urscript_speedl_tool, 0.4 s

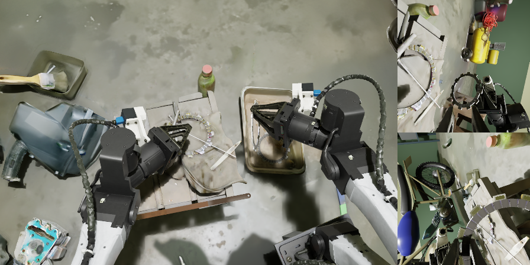R 135 659 242, -78 40 48, 25 90 -35, 15. L -24 650 192, 64 42 64, 30 -91 29, 23. Camera 1094, 1 96 28, 100 -1 0

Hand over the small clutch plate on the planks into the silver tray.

speedl(in_tool([0.084, 0.103, 0.047, -0.43, 0.34, 0.21]), a=5) # right
rq_move(255) # right
speedl(in_tool([0.008, -0.009, 0.007, 0.49, 0.24, -0.09]), a=5) # left
rq_move(191) # left
